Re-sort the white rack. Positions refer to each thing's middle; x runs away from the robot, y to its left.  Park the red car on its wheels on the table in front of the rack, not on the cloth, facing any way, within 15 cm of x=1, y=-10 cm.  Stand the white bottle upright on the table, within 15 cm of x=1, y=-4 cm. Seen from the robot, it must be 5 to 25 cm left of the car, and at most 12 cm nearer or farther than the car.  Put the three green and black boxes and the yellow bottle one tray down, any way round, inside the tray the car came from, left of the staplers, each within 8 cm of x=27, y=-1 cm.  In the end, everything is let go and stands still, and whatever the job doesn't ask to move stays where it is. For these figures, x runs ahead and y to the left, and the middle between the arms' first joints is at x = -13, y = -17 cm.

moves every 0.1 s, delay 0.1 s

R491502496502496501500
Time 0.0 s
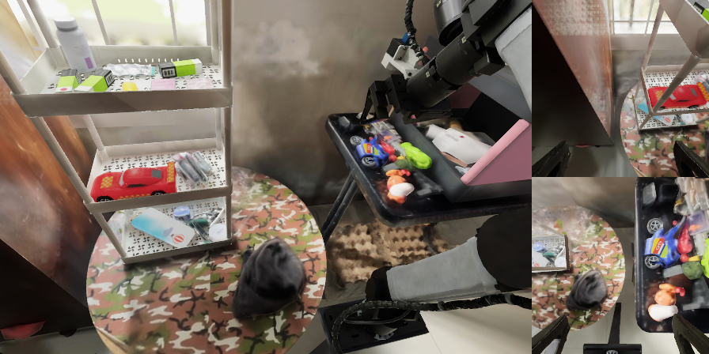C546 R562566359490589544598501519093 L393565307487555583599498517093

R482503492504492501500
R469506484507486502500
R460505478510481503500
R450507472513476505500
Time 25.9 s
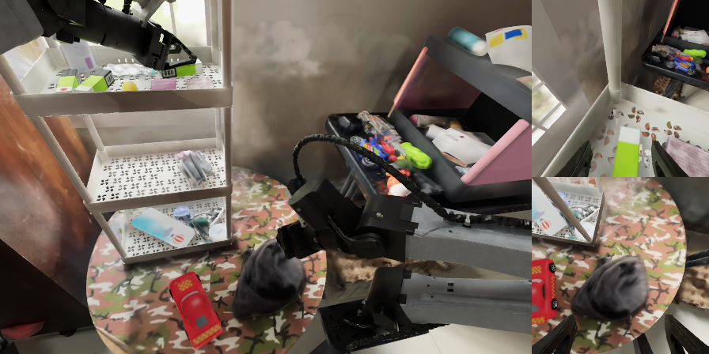C546 R526625330476583551590500543080 L464554384569547555563500422054

L506522496488503510500
L505522495488501510500
L503520496489500509500
L500517495491499507500
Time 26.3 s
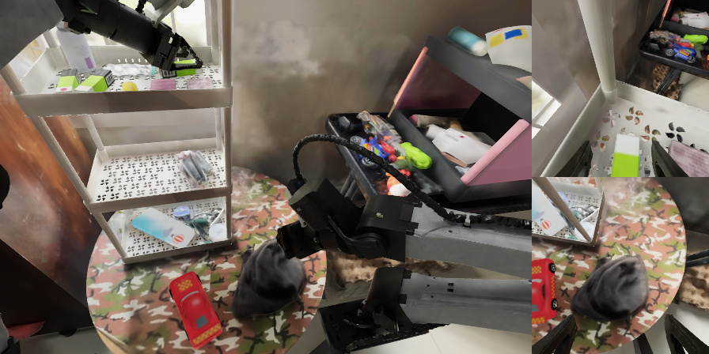C546 R526625330476583551590500543080 L467557385566556550560500420054

L499514495493499506500
L498504493496499503500
L498494492500500501500
L498495493500500500495
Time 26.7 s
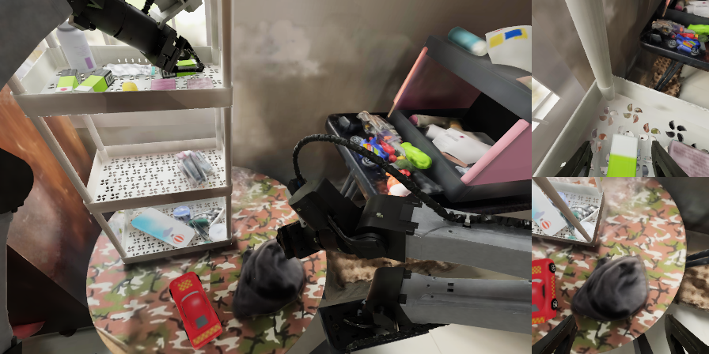C546 R526625330476583551590500543080 L467558385563560549561500421054

L498495494500500500495
L498495494500500500492
L498495493500500500492
L498495493500500500492
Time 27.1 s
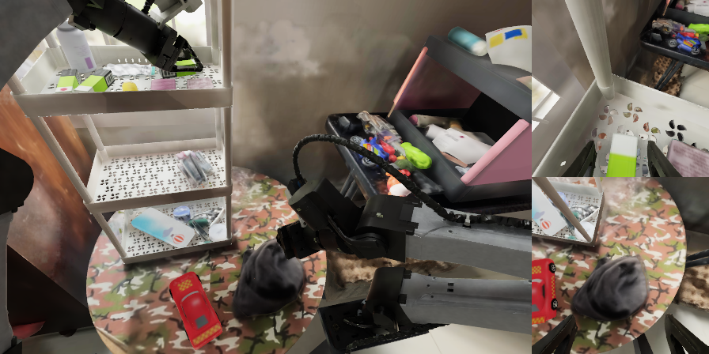C546 R526625330476583551590500543080 L467558385563560549561501421043

L498495494500500500492
L498495493500500499492
L499494493500500499492
L499494493500500499492
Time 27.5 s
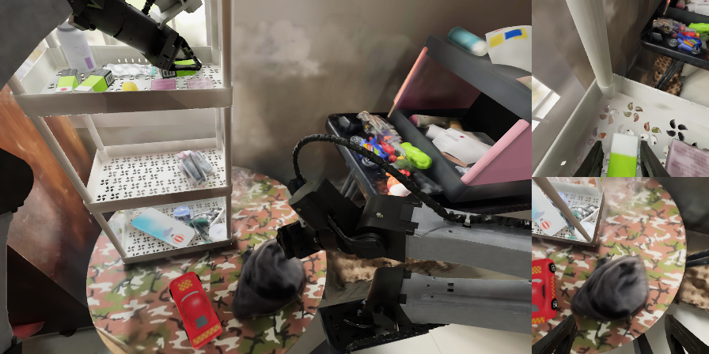C546 R526625330476583551590500543080 L467559385563561549561500421032

L499491494501500499492
L499491494501500499492
L499491494501500499492
L499491494501500499492
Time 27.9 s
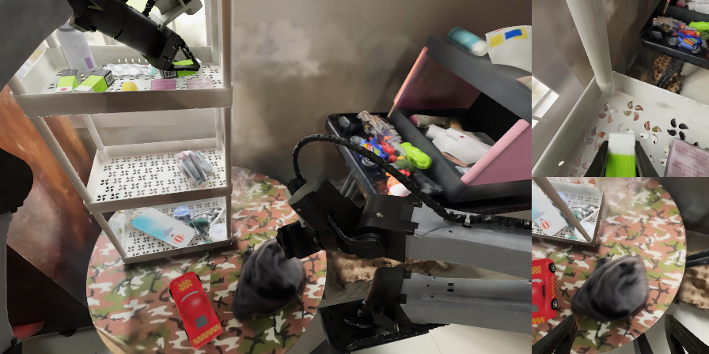C546 R526625330476583551590500543080 L467559385563561549561500421020

L499491494501500499492
L499491494501500499492
L499492494501500499493
L499494495501500499495
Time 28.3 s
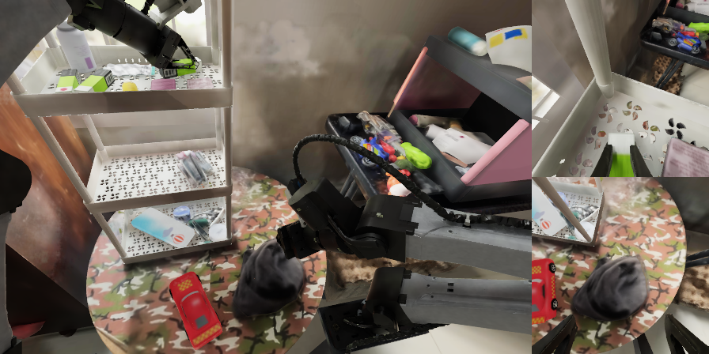C546 R526625330476583551590500543080 L467557384563560549561501421015

L500499498500500500495
L499497502501500497506
L498494504502500494500
L499489504504500492500
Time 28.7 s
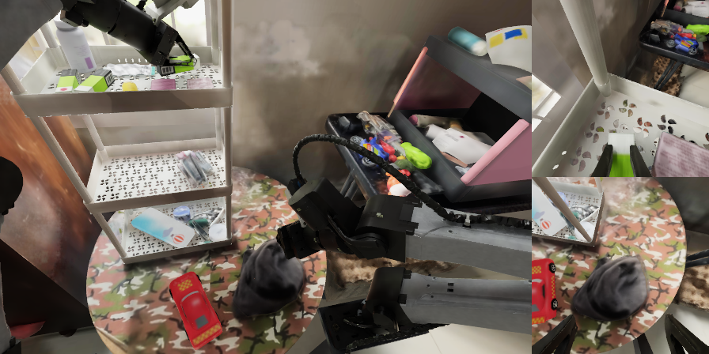C546 R526625330476583551590500543080 L466556382563560549561501421015

L501483504507501490500
L500477505510501488500
L500475505512501486500
L501472505513501485500
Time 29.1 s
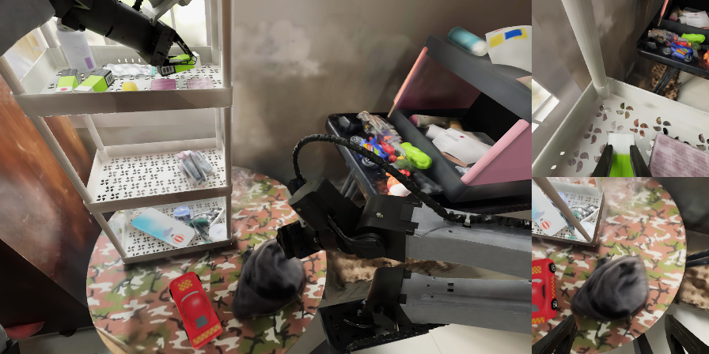C546 R526625330476583551590500543080 L466554382567553552561499421015

L501470504515501484500
L501467501517501483500
L500466497517501483500
L503463492519501483500
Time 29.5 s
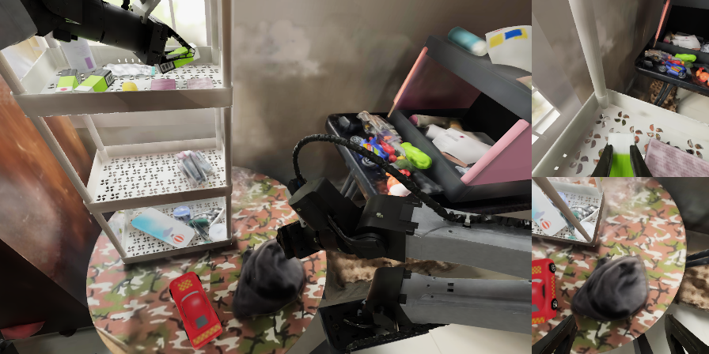C546 R526625330476583551590500543080 L466550380573538557562499421015

L506461487520501482500
L505460481521499481500
L501457478522497480500
L502453467524495479500
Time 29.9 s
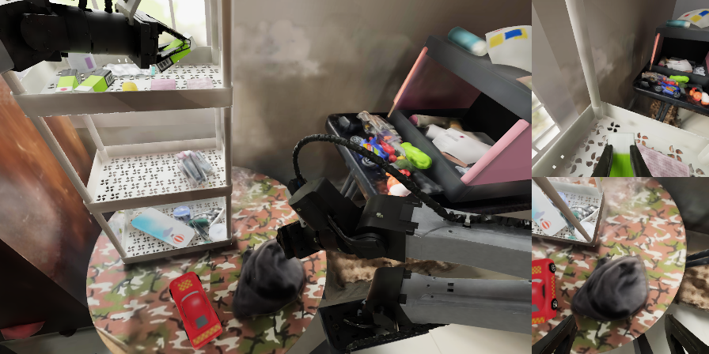C546 R526625330476583551590500543080 L467543373576517562563501422015

L501450458526493477500
L500454449526491476500
L499458446526490475500
L496473448523488475500
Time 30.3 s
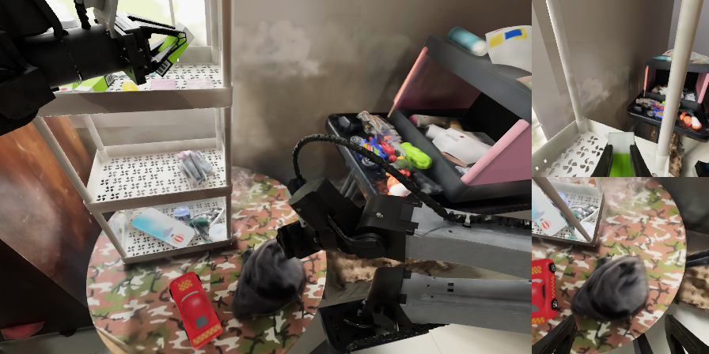C546 R526625330476583551590500543080 L469535355575489566566504425015

L494487452520486476500
L491513462514483481500
L488531470510481486500
L484551484504478491500
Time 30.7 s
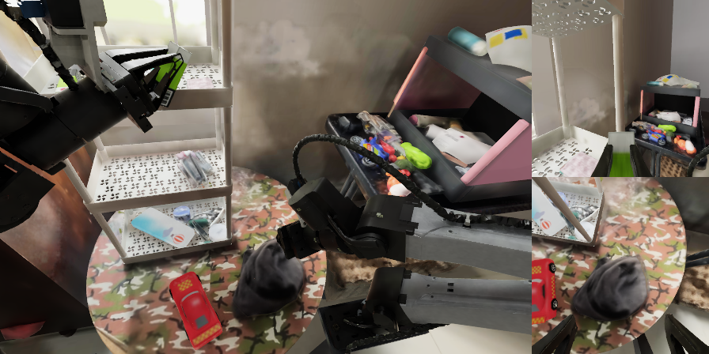C546 R526625330476583551590500543080 L471540337565469569573501431015

L481563495500476496500
L476563505496475499500
L473559512495474500500
L466558521492472502500
